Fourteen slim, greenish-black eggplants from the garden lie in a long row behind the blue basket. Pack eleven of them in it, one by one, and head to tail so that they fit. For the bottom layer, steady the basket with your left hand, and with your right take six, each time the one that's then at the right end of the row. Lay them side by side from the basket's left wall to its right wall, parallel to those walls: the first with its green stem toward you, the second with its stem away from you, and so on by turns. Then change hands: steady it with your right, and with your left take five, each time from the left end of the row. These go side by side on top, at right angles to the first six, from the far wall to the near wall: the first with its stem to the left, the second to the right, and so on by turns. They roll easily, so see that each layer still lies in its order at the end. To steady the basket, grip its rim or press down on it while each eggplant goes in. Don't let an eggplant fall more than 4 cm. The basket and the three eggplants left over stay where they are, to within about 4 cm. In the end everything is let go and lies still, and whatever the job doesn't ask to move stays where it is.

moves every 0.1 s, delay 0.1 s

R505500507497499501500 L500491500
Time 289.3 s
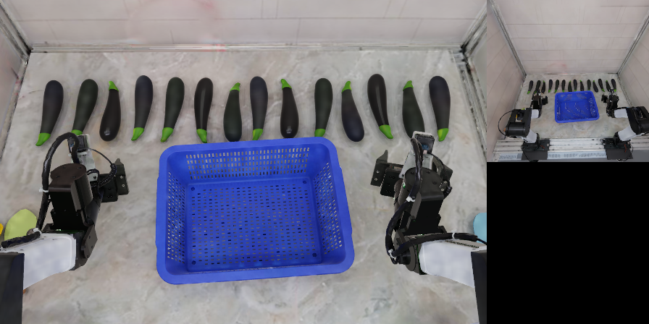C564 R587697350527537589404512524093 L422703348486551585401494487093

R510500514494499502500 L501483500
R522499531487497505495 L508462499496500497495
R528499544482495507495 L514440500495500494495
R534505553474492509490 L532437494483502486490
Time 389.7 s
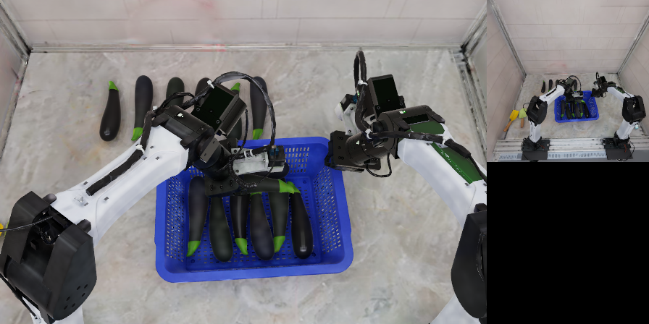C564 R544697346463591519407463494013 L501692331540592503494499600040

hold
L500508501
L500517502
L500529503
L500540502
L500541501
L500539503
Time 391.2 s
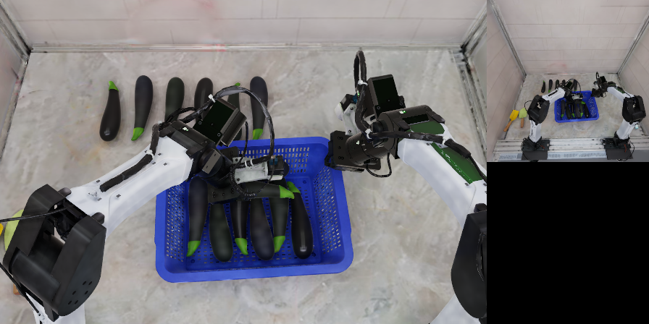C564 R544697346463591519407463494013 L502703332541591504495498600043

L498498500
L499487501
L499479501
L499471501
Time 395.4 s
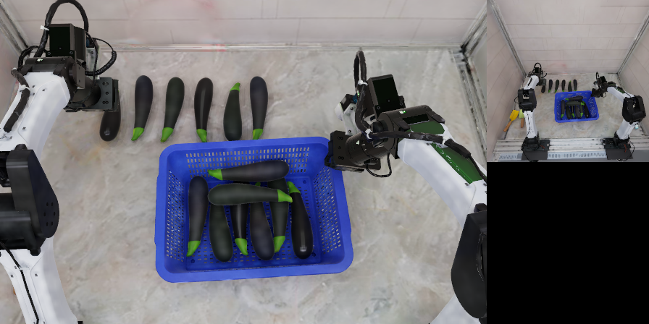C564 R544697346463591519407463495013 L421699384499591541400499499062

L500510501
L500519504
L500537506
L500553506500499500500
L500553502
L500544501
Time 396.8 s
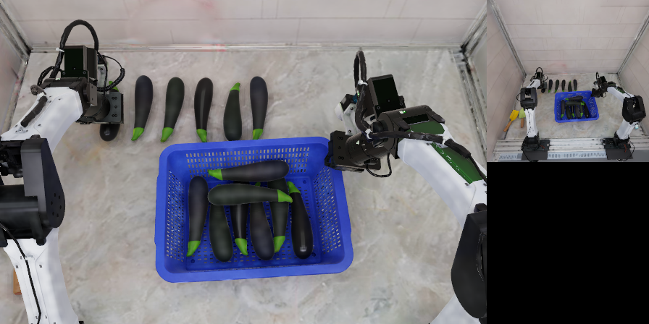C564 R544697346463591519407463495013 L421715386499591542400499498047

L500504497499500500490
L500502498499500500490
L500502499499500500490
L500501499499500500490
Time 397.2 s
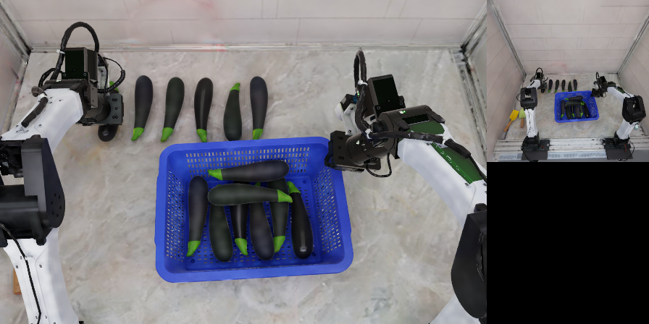C564 R544697346463591519407463495013 L421716386498591541400499498040

L500501499499500500490
L500501499499500500495
L500501499499500500495
L500493499499500500495
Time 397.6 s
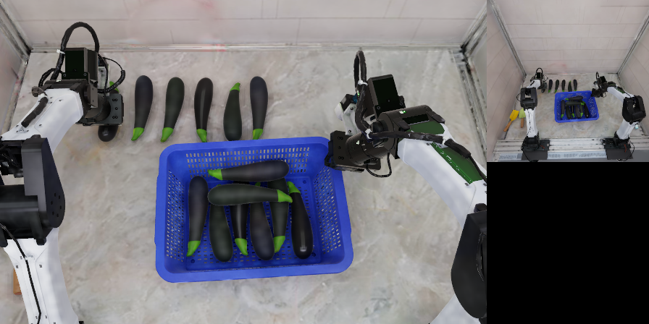C564 R544697346463591519407463495013 L421716386498591541400499498039

L500485499499500500505
L500464498
L500444500
L503433490503485500500
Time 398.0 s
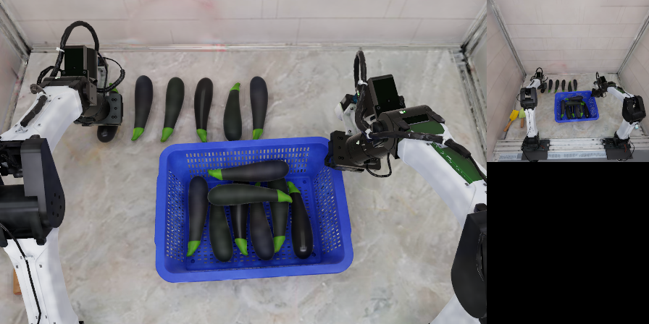C564 R544697346463591519407463495013 L421714385499593538400499498039

L506429477504469500500
L510441461503454500500
L513453454504446499500
L509471450503440499500
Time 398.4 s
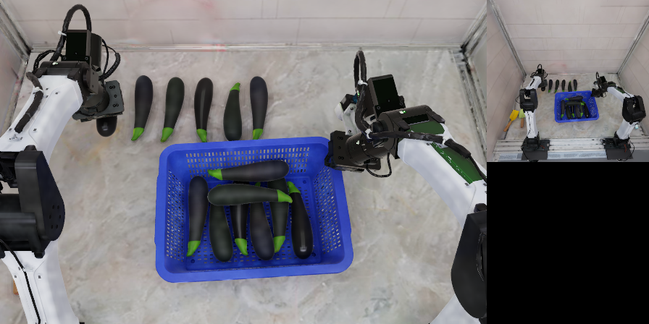C564 R544697346463591519407463495013 L424700379488593536404499471039

L503483448502435500500
L499490448502433501500
L499493446503432502500
L500510446503434502500
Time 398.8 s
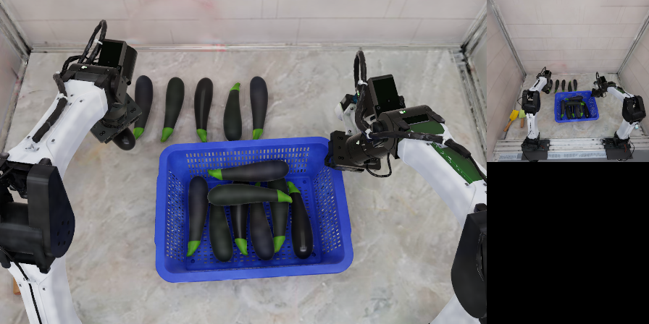C564 R544697346463591519407463495013 L430698363470593520442499419039

L500527447503437503500
L497541458501453503500
L495548472500468504500
L494539487501482503500
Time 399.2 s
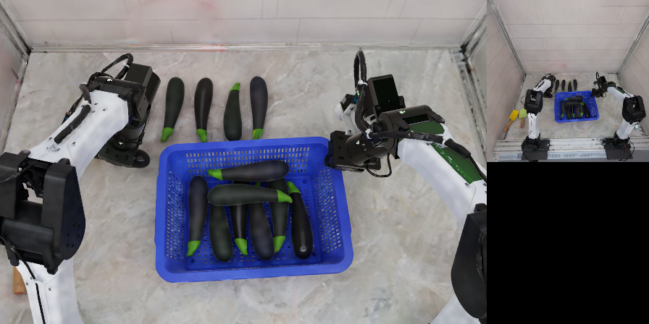C564 R544697346463591519407463495013 L432710350463593502487497401039

L496527497503491503500
L497510501504496502500
L497501502503498502500
L498501500
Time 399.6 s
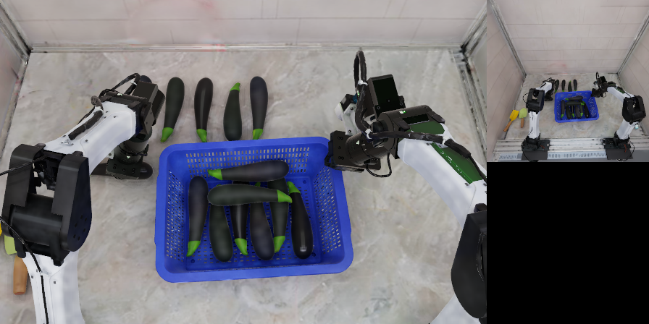C564 R544697346463591519407463495013 L431716349461592501495499400039

hold
L499501498
L499501497
L499501497499500501525
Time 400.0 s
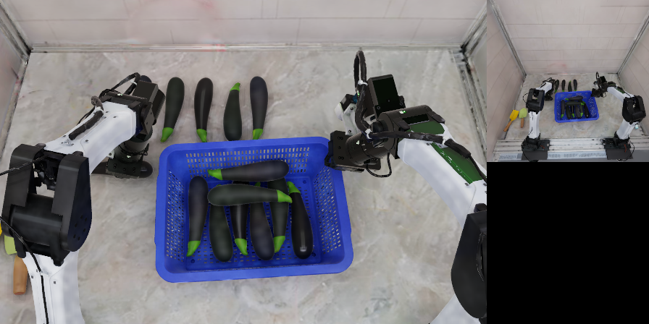C564 R544697346463591519407463495013 L431716350460592502495500400039

L499501497499500501525
L498500497499500500516
L499499497
L499498497
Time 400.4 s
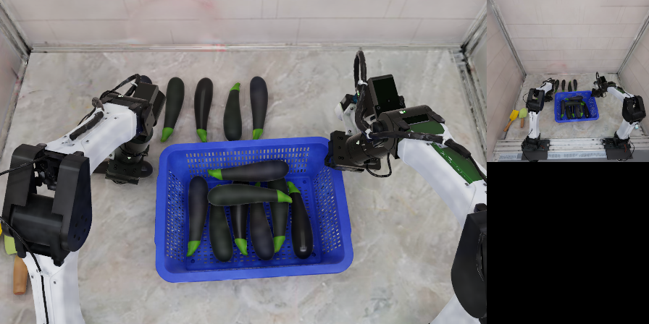C564 R544697346463591519407463495013 L431717350460592502495500400064

L500497498
L499491498499501500500
L499485498499503500500
L500472499500505500500
L500459501501508500500
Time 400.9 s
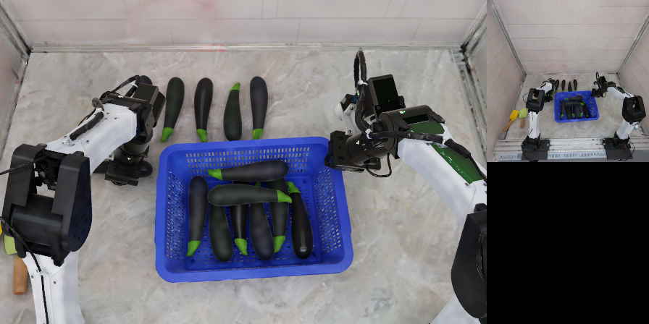C564 R544697346463591519407463495013 L431717348460592500495498400064

L501451504502523500500
L501447507503537500500
L501459507503554500500
L501475507502566501500
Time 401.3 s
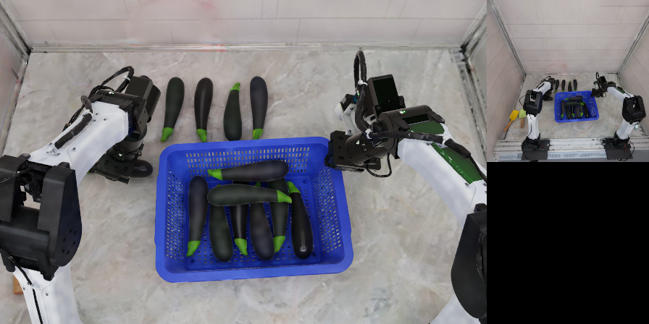C564 R544697346463591519407463495013 L431707348461592508474498403064

L504486511503575501500
L505488519504579500500
L506485524507581499500
L509482527509583499500
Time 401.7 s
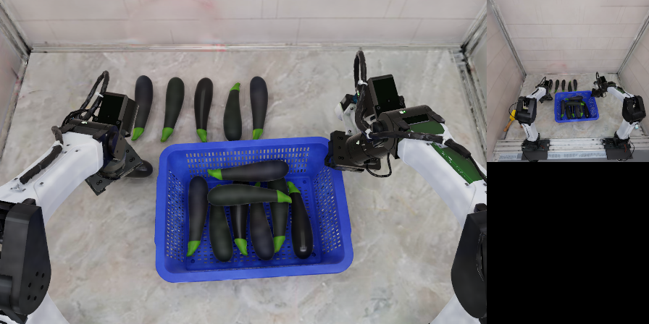C564 R544697346463591519407463495013 L429706344479594526415495447064

L512482524510584499500
L514482521510586499500
L514482517510586498500
L514482514510586497500
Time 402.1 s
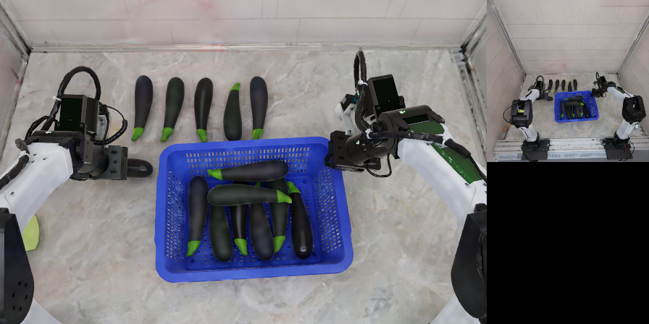C564 R544697346463591519407463495013 L429706347506595532402500519064

L514483514509586497500
L515488509507587497500
L515492501505584496500
L513492495504580496500
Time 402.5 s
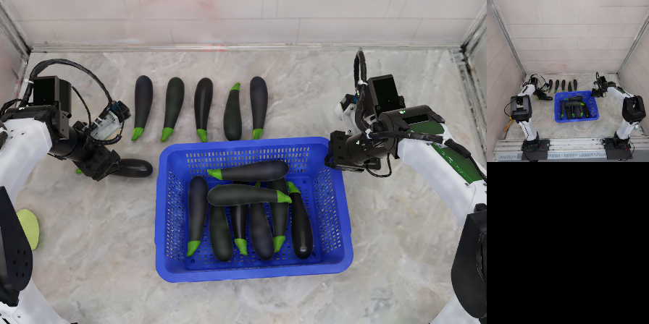C564 R544697346463591519407463495013 L430704352529594519444500583064

L511492491503566495500
L509491489502552494500
L508491489502533494500
L507491492502520494500
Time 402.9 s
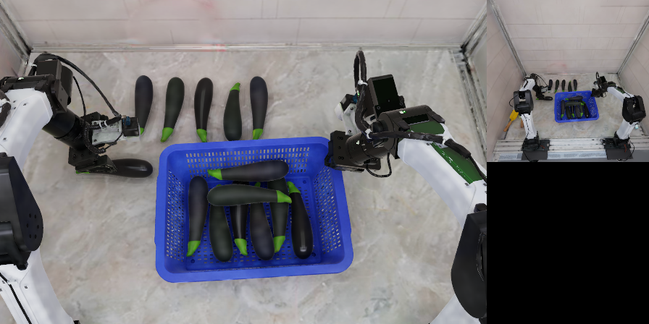C564 R544697346463591519407463495013 L431704352535594503492500600064

L506492495502510494500
L505493500502506495500
L505493503502503495500
L505493504502502495500
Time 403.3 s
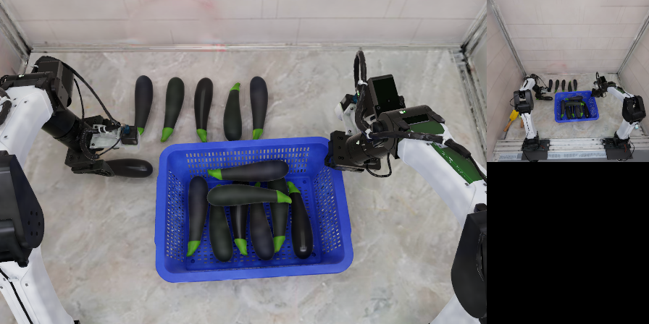C564 R544697346463591519407463495013 L432703349536593498504501600064

L504494504502501496500
L502497503501500497500
hold
hold
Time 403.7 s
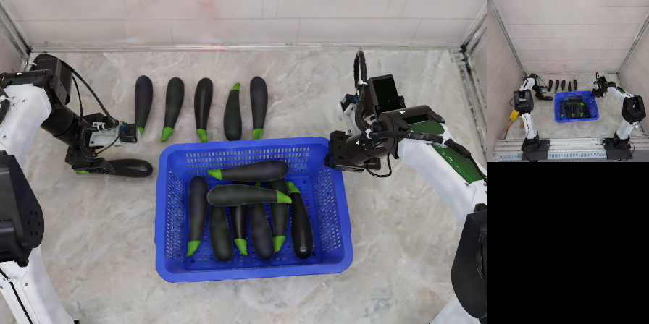C564 R544697346463591519407463495013 L433701350540592499505499600064

hold
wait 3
L501508501500502500500
L502517503
L502531504500503500500
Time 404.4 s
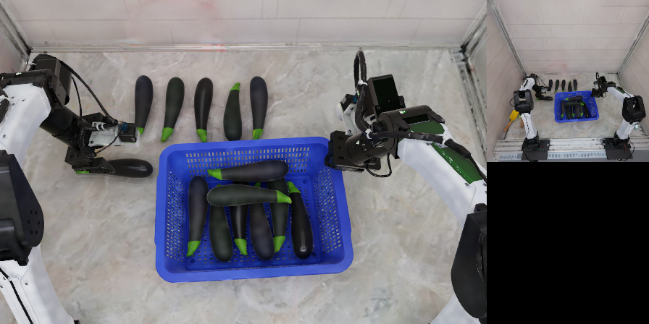C564 R544697346463591519407463495013 L433702350540592498505499600064

L502542504501503500500
L503540502501503500500
L503534501502502501500
L502519504503502501500
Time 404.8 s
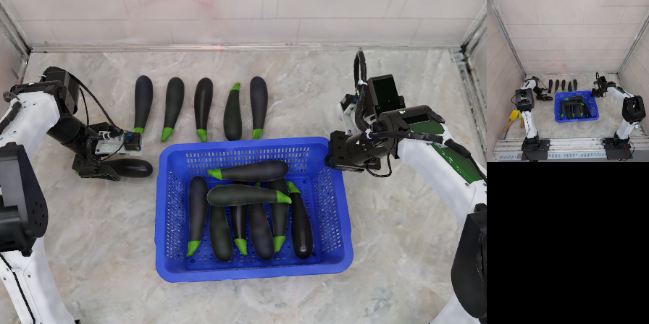C564 R544697346463591519407463495013 L433714350541591496507502600064

L502510504503502501500
L502506502502502501495
L502505500501502501495
L502504500501501501490
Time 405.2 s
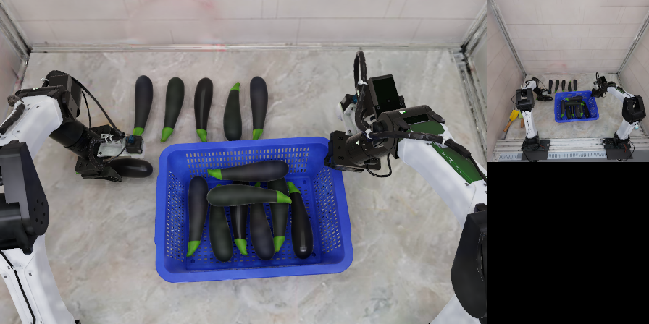C564 R544697346463591519407463495013 L433716351541591498507500600059

L502504499501501501490
L502504499500501501490
L501503498500501501490
L501501499500501501490
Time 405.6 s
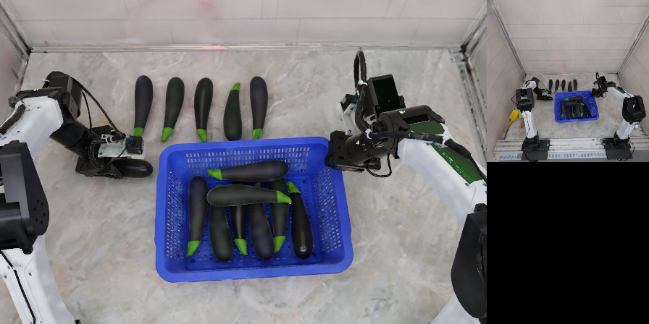C564 R544697346463591519407463495013 L433716351540591498507499600044

L501501498500501501490
L500501498500500500490
L500500499500500500490
L499500499500500500490
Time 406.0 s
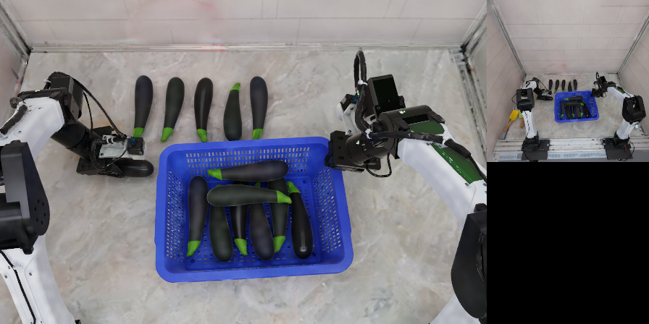C564 R544697346463591519407463495013 L433717351540591498508498600039

L499499499500500500495
L499499499500500500495
L499492499500500500495
L499485499499500500505
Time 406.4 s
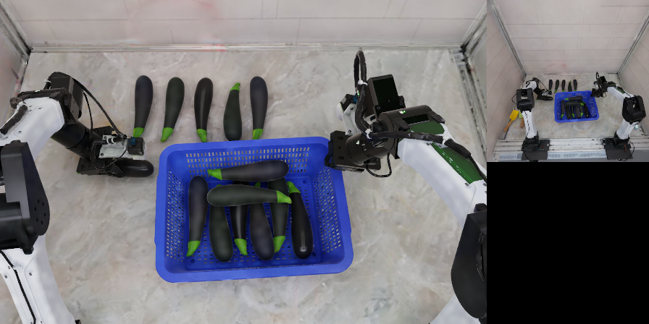C564 R544697346463591519407463495013 L433717351540591498508498600039

L500465498
L500445499
L499422501
L500404501503500500500
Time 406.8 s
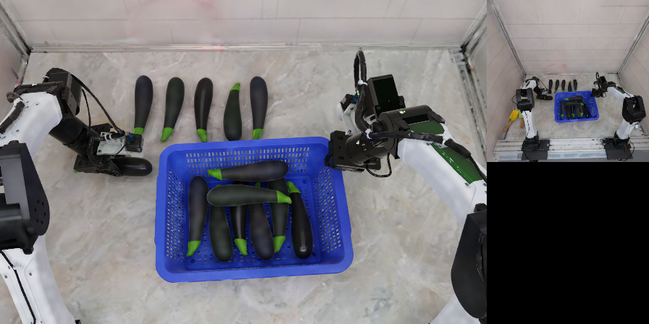C564 R544697346463591519407463495013 L433709352540591496508501600039

L510402492505499500500
L521407483506498499500
L546434469499497499500
L565454466495495499500
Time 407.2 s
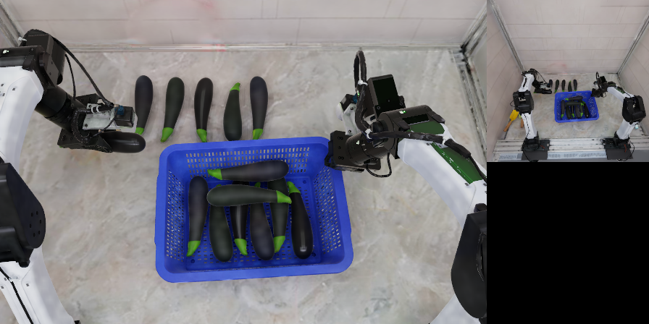C564 R544697346463591519407463495013 L438683350539592502509494599039

L577473465495493498500
L578484465495491498500
L574486470498488498500
L573484478503486498500
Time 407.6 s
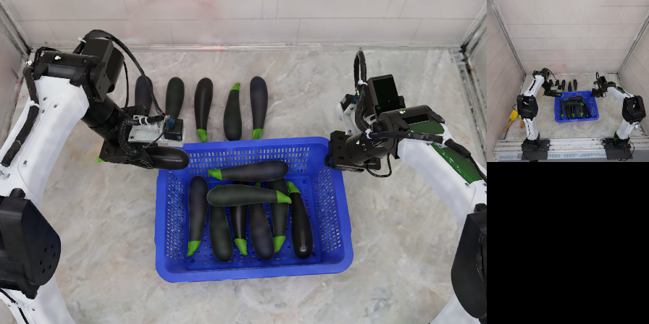C564 R544697346463591519407463495013 L465680337539592493511503599039

L574487481504486498500
L575489482505486497500
L575495485505485497500
L575501485505485496500
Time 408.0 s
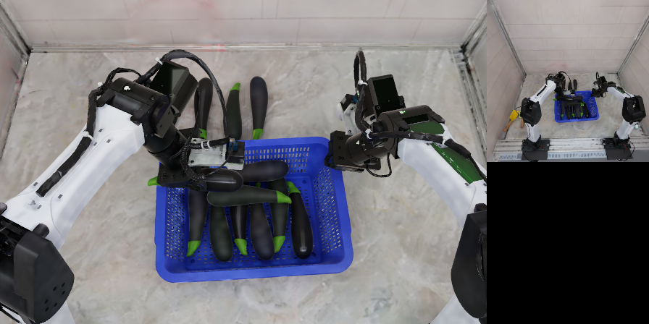C564 R544697346463591519407463495013 L486680327537593494508503600039

L567513490505485496500
L559523495505486495500
L538528505504488495500
L523528514504489496500
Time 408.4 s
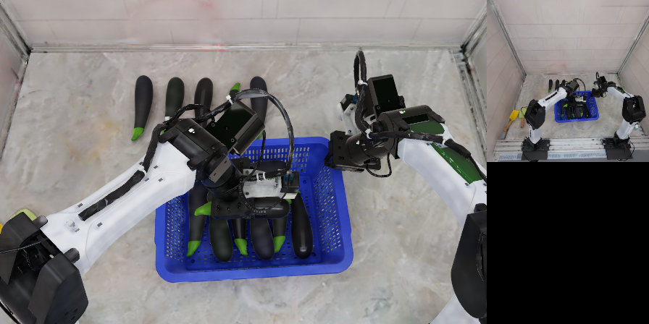C564 R544697346463591519407463495013 L507689316537593497502503600039

L513516519504491496500
L511503518505493495500
L510495516505495495500
L508494513504496496500
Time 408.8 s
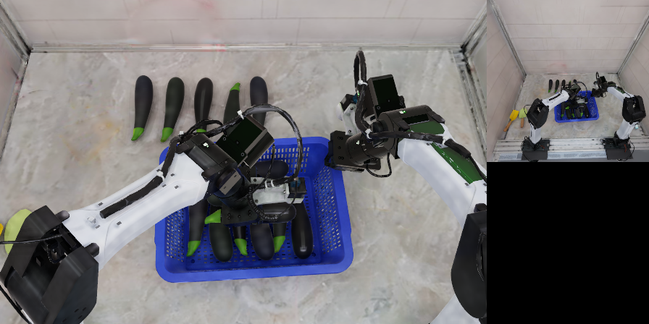C564 R544697346463591519407463495013 L509694318537593500497502600039

L506494511503497496500
L506494510503497497500
L505495509503497497500
L504495507502498498500
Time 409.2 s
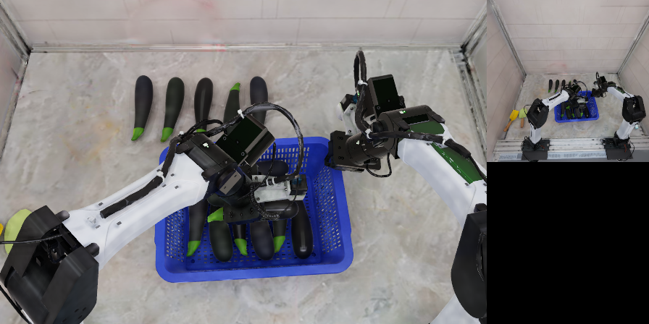C564 R544697346463591519407463495013 L510694319539592502495500600039

L502496505
L501497503
L501497503
L501497503
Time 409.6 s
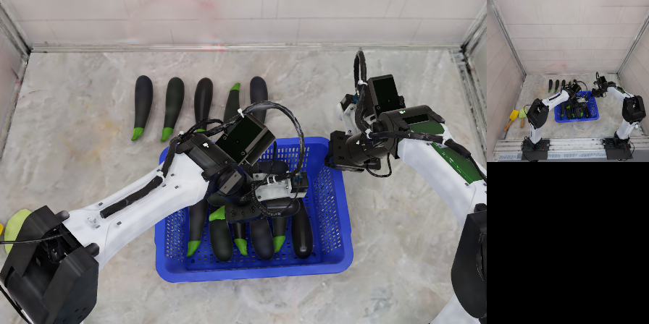C564 R544697346463591519407463495013 L510694320540592503494500600039

L500497502
L500498502
hold
hold
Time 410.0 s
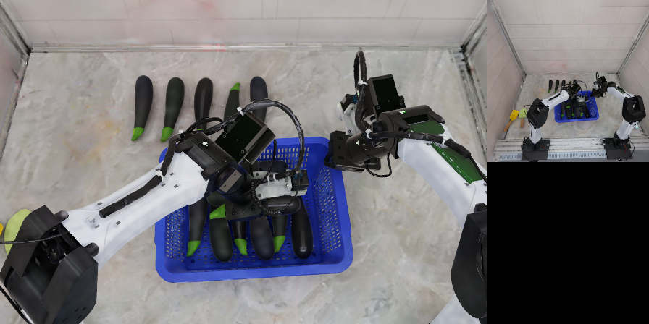C564 R544697346463591519407463495013 L511693321540591504494499600039

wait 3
L499509499
L499517500
L499530501
L498541501
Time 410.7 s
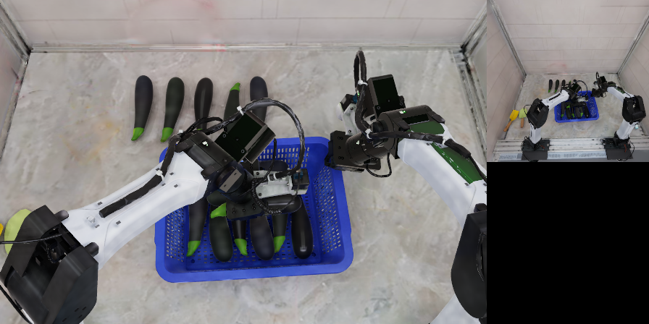C564 R544697346463591519407463495013 L511694321541591504494498600039

L498540501
L500532502
L502517502
L501509501
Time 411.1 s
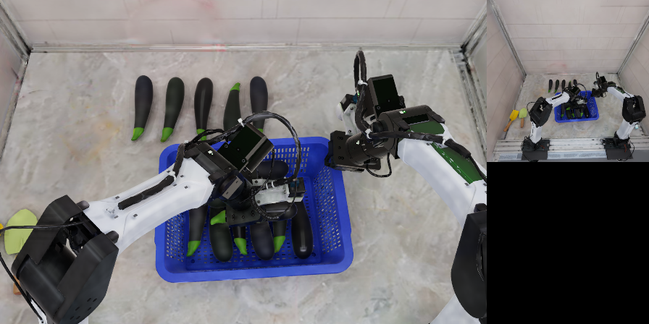C564 R544697346463591519407463495013 L511704322539592503493500600039

L500507499
L498507498
L497508497
L497508496
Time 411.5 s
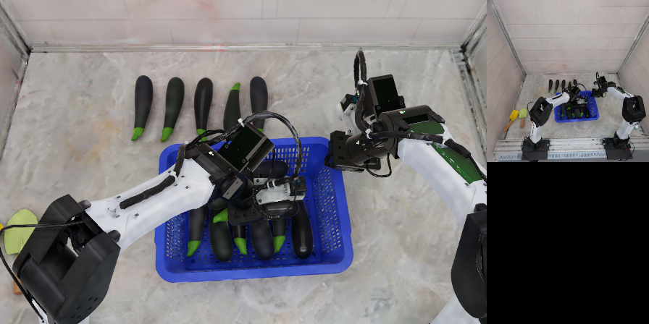C564 R544697346463591519407463495013 L511704323541591504493499600039

L497507496499501501514
L498504497500501500508
L500495498
L500488498
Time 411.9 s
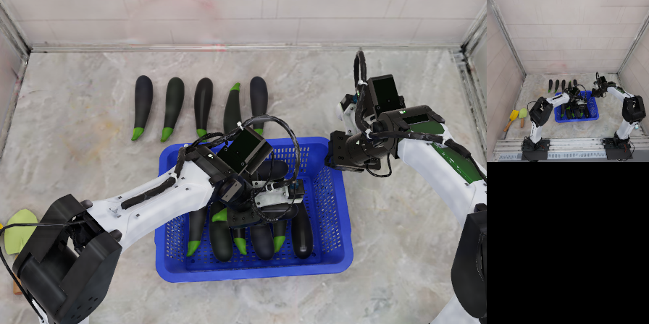C564 R544697346463591519407463495013 L510706322540592503494499600047

L500479499
L500472499
L501454500
L501440500
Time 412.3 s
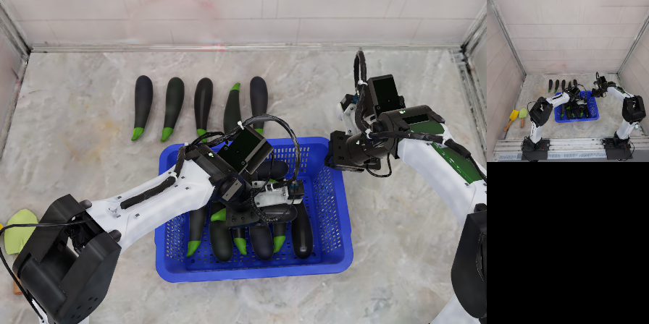C564 R544697346463591519407463495013 L510704321539592502494500600047

L486436514502491498500
L469439527501482498500
L450456542500471499500
L441470551499464500500
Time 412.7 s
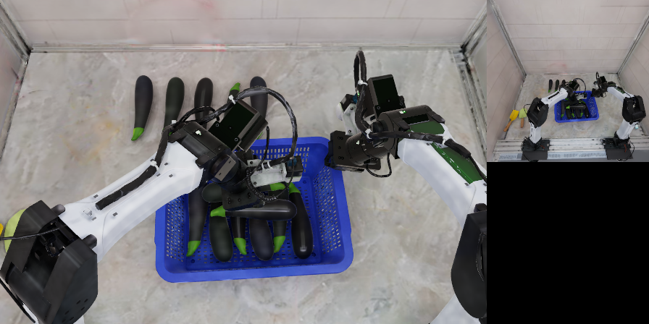C564 R544697346463591519407463495013 L504689330540591509481498598047

L441479553499462500506
L444480554500461500506
L447481556501461499506
L446486558501460499500
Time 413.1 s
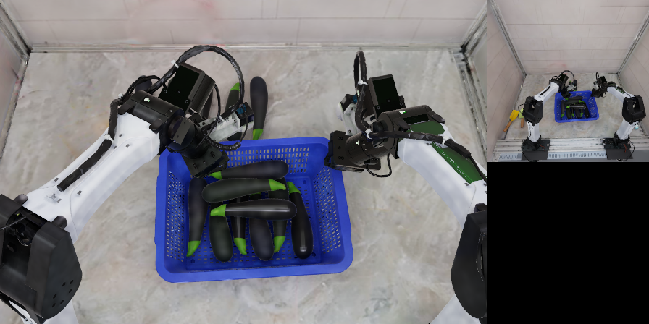C564 R544697346463591519407463495013 L484685349533591524445498584053

L445495558499460499500
L444499558498459499500
L444500558498459499506
L444500557499459499506
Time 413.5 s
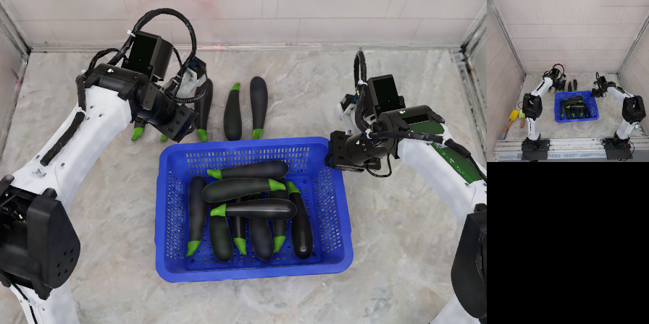C564 R544697346463591519407463495013 L465685368522591535417499555057

L444504556499459499505
L444510554499459500500
L449521547499463500500
L454530540498466500500
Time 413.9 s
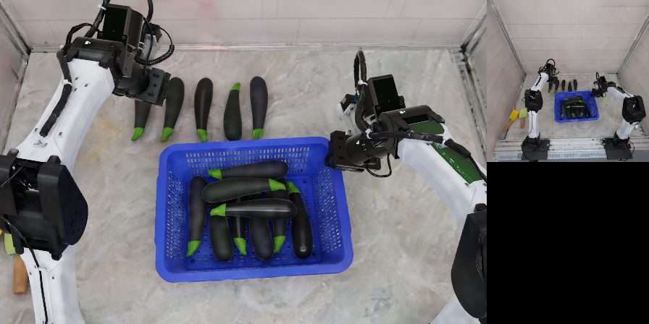C564 R544697346463591519407463495013 L447689388507591542402499520061

L469531524498475500500
L482526514499483500500
L493512505500490500500
L499501505502494500500
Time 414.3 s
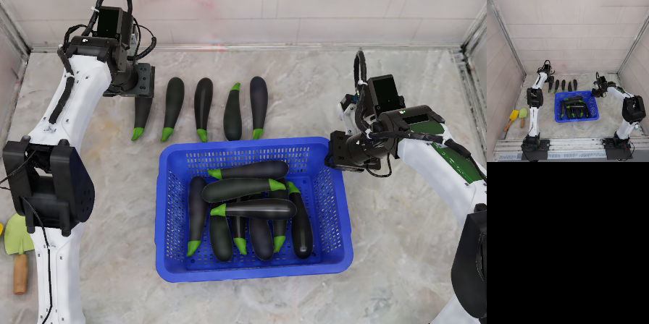C564 R544697346463591519407463495013 L440699393500592539400500501061

L499499504502496500500
L499500503502496500500
L500500502501497500500
L499499502501497501500
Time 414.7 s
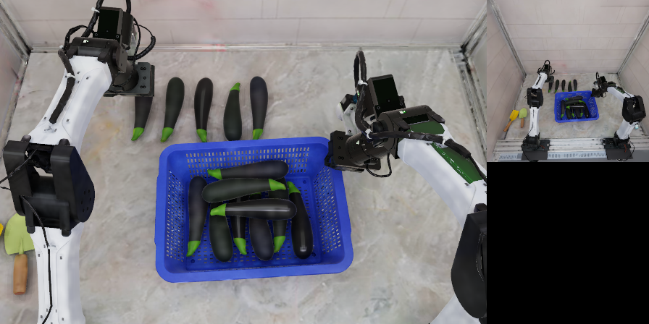C564 R544697346463591519407463495013 L440699393500592540400500500061

L500497502
L500498502
L501498502
L501497501
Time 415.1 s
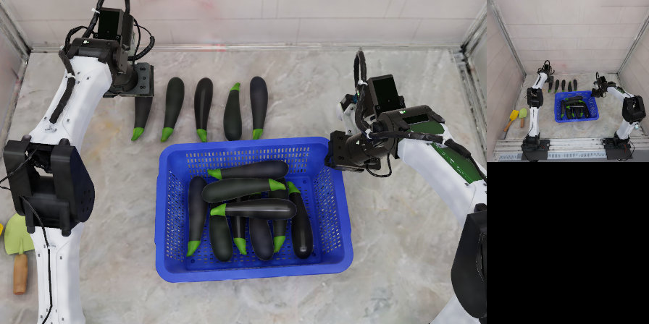C564 R544697346463591519407463495013 L439699393498592540400499497061

L502498501
L501498501
L501498501
L501498501
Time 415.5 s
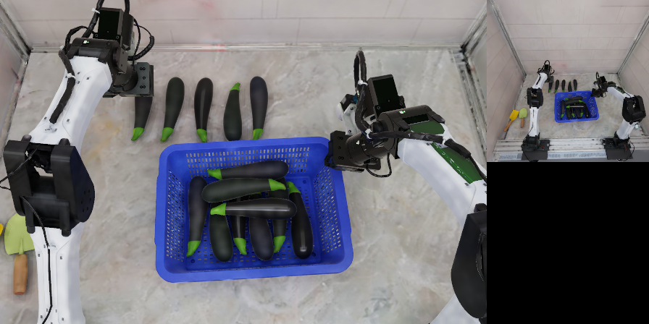C564 R544697346463591519407463495013 L439699394498592540400499497061

L501498501
L501498501
hold
hold
hold
